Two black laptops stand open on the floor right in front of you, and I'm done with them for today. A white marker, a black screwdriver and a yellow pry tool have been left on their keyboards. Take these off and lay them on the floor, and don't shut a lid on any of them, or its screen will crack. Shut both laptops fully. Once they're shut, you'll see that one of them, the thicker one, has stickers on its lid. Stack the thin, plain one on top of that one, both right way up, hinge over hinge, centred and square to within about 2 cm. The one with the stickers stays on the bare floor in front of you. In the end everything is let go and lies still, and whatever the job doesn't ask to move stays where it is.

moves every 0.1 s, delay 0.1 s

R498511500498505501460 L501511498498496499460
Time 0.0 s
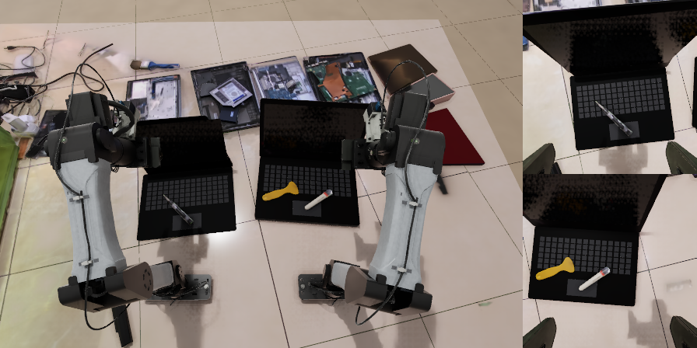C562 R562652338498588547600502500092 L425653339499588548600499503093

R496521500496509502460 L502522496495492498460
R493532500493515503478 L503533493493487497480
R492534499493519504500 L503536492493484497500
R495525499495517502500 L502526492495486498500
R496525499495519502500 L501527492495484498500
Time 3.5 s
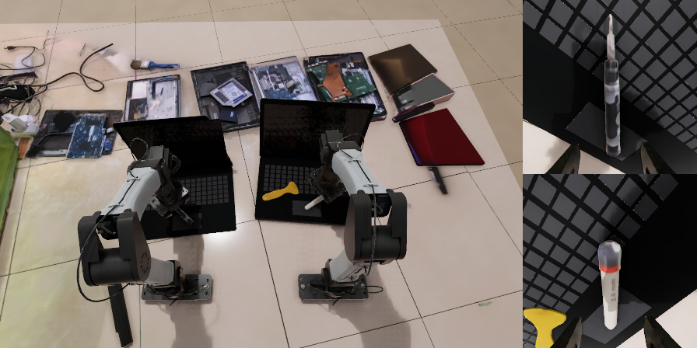C562 R549714338500600500556500417051 L431715327497600499567503574051

R498501499 L502502500
L502501500
hold
hold
hold
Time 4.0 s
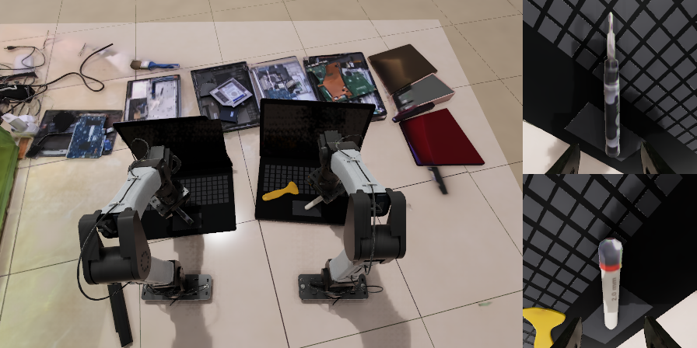C562 R548714338500600500556500417051 L431715327497600498567503574051

hold
R500508500 L500509499
R500514500 L500515499
R500517498 L501517497
R500515497 L501514497
R500512498 L500511498
R500510498 L500509499
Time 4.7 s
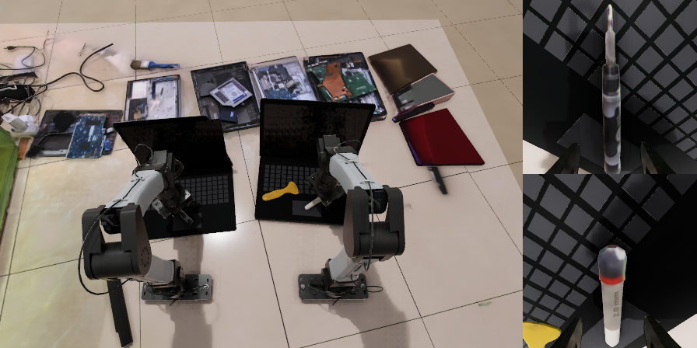C562 R548720338500600501556500417051 L431721326497600499567503574051

R500509498 L500509499
R501509498 L500509499
R500509499 L500508498
R500507499 L500506498
R500504499 L500503499
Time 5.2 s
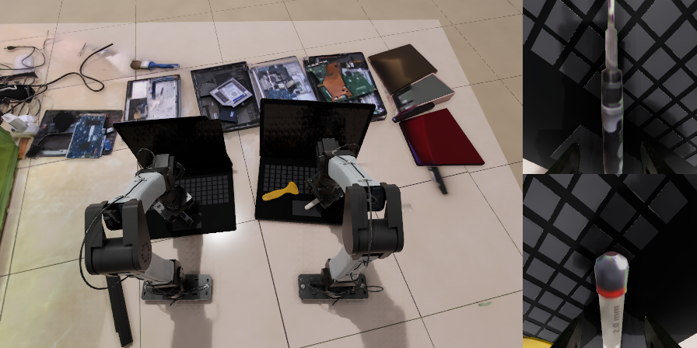C562 R548723338500600500556500417051 L432725326497600498567503574051

R500502499
hold
hold
R501501500500500500460 L500500500500500500460
R501501500500500500460 L500500500500500500460
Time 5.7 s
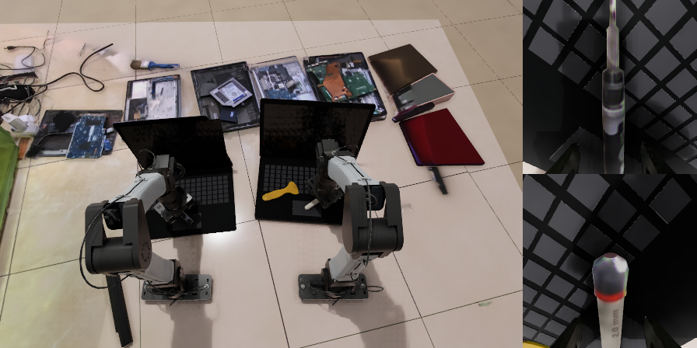C562 R548724338500600500556500417030 L432725326497600498567503574029

R500500500500500500477 L500500500500500500479
R501500499499500500490 L500500500500500500493
R501500500500500500491 L500500500500500500494
R501500500500500500491 L500500500500500500494
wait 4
R499487499 L499488500
R498475499 L497476500
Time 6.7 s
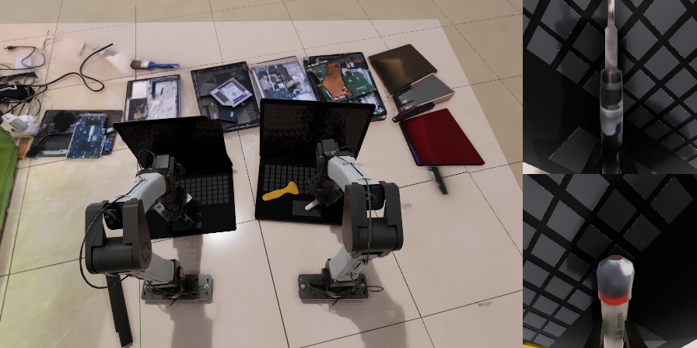C562 R548724337500600499556499417017 L432725326498600498567503574014

R488470494 L486470503502503500490
R478465496507501501490 L475466513506507500490
R475468494507501501490 L471470513507509501490
R472479488506502501490 L465479510505513501490
R470489483504502500490 L460485508505516501490
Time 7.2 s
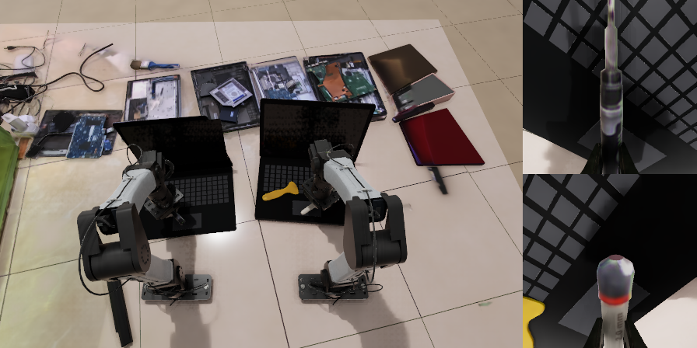C562 R543716331500600497558498419017 L426719324499600496569504573014

R468495475503503500490 L454489507504517501490
R479496482502504500490 L468492506503515501490
R480496481502505500490 L467494505502516501490
R476497479502504500490 L462493505502517501490
R470498473502503500490 L453493505502517501490
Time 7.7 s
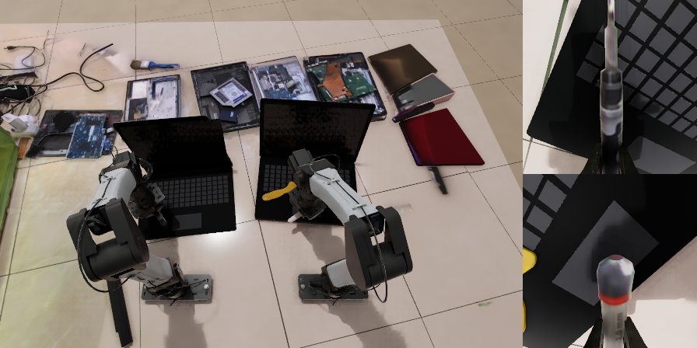C562 R530716321501600498559498419017 L410717324499600498578502562014

R480497482502504501490 L466493505502514501490
R481497483502505501490 L466493505502515501490
R477497479502504501490 L461493505502516502490
R470498474502503500490 L452493505502517502490
R480497482502504501490 L465493504502514502490
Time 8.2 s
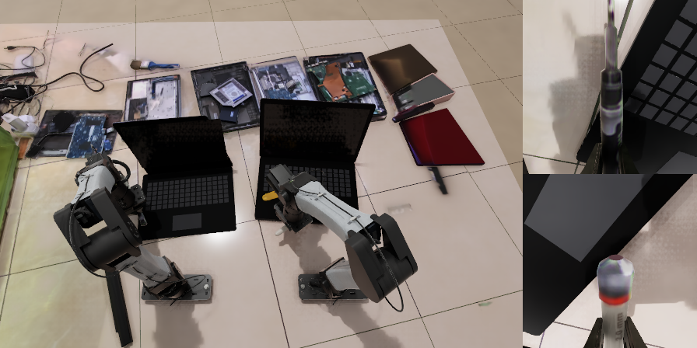C562 R519716311501600498560498420017 L395718325499600499586501551014

R480500482502506501490 L467494503502515502490
R477502480502505501490 L465495502501516502490
R473503477502504501490 L460496502501516502490
R480502484502505501490 L469495501501514501490
R489509490501505500490 L477501501501511501490
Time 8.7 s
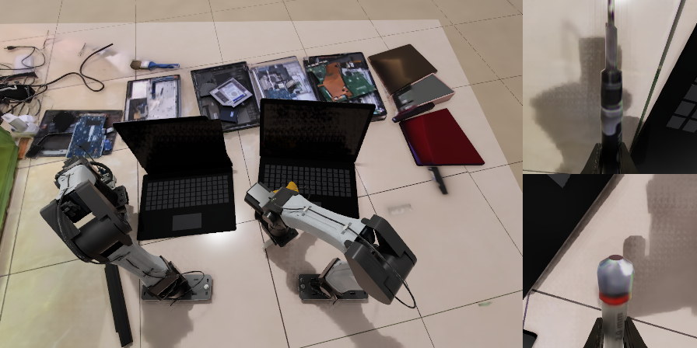C562 R510717303500600499559499419017 L383719325499600500593501537014

R494515494501504500490 L483506502501508502490
R497518494500503499490 L485510501500505502490
R498516495 L485509501501503502490
R498512496 L487508499
R498510497 L489507498
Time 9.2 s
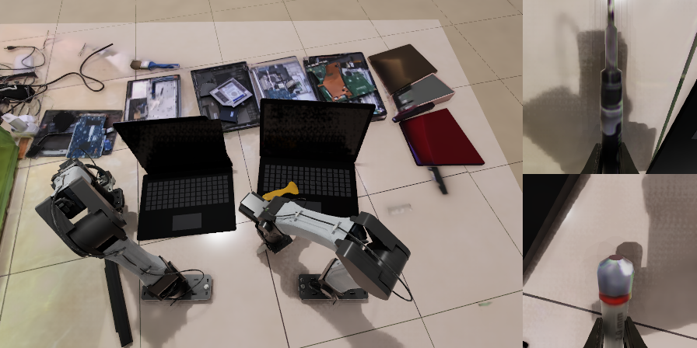C562 R508723301500600500556500417017 L380723325499600500595501532014

R498509497 L490506498
R498509497 L491507497
R499509497 L492507497
R499508497 L493507497
R499505498 L494504496
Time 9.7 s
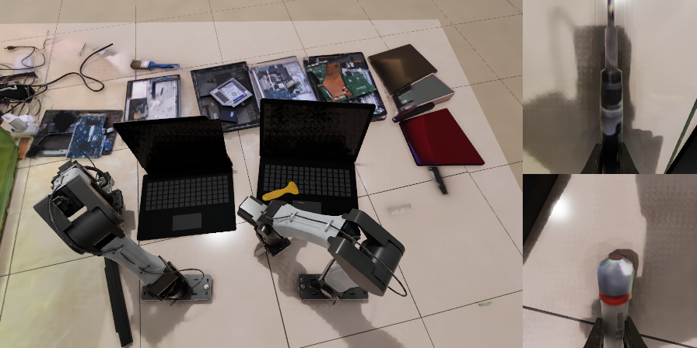C562 R507727300500600500556500417017 L378726326499600500595501532014

R499502498 L495502495
L495501496
L496501496
L496501496
L496501496
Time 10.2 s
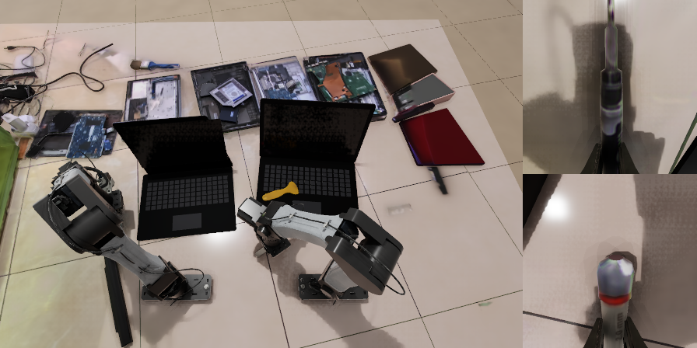C562 R507727300500600499556499417017 L378726326499600500595501532014

L496501497
L498501498
hold
hold
hold
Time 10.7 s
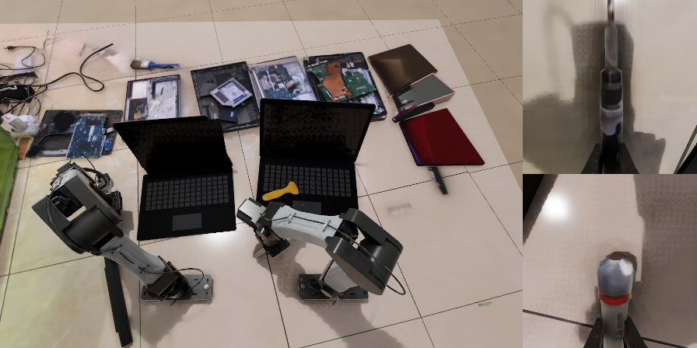C562 R507728300500600499556499417017 L377726325499600500595501531014

R501491501500500499534 L500489500500500500537
R501481501500500499534 L500478500500501500537
R499467508501500500521 L502461505501501501524
R492454519504500504500 L501444513503502504500
R491461535505503506500 L501447519508507506500
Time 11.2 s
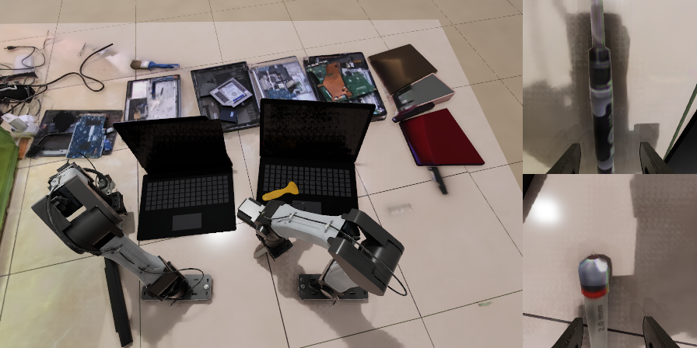C562 R509723298506600496556493417049 L379723323504600496595498530050

R496474546505505505500 L502457521511512508500
R501484546503505503500 L506470517509515505500
R504490545502504501500 L512473516508517504500
R505491547502504501500 L516472518509518503500
R504491547502504501500 L519470519510518503500
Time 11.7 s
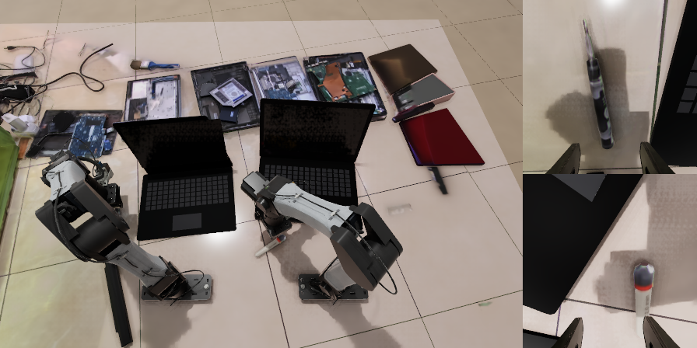C562 R509716315501600499546498411049 L381711328497600503599503515051

R505491548502504501500 L522470519510519502500
R506491548502504500500 L524471519509520502500
R506492547502504500500 L524473517509519501500
R506492548502504500500 L523472518509519501500
R508492549502504500500 L523470518510519501500
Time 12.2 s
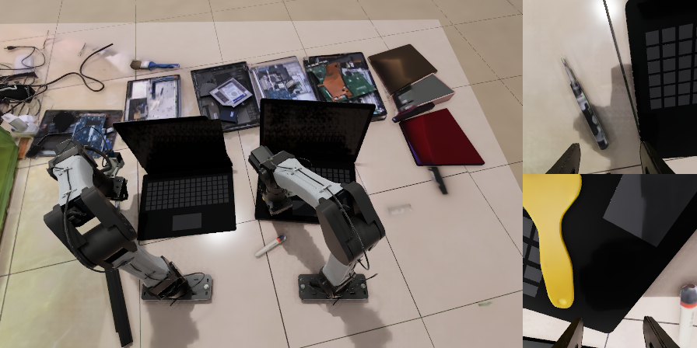C562 R510716332501600498538498408049 L387704333495599512600505492051

R508492548502504500500 L523470519510519501500
R506492533502502500500 L525465522512521502500
R504493519 L527461525513524503500
R504493510 L530457527514526503500
R504493509 L531456527514527503500
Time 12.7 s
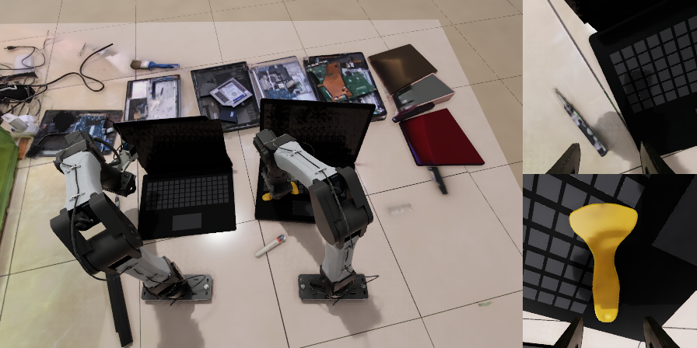C562 R511716342501600498534498406049 L395697340498598520594509467051

R504493509 L531456527514527502500
R504493509 L532457526515528502500
R503495508 L532457525515528502500
R502497505 L534456524515528502500
R501499502 L534455524515528502500
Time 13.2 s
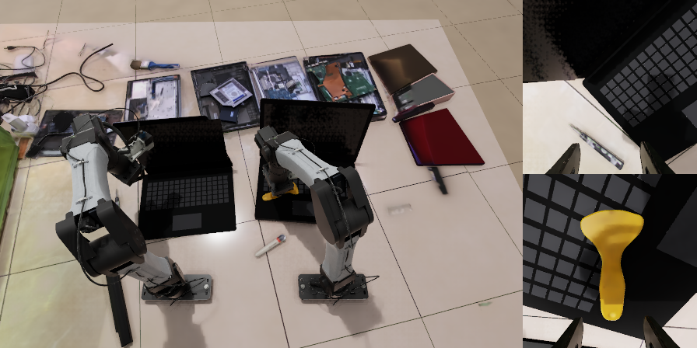C562 R512714344500600500535500406049 L405687348504595530578516439051

L535455523514528502500
L535456523514529502500
L535457523514529501500
L535461522513529501500
L536464522512529500500
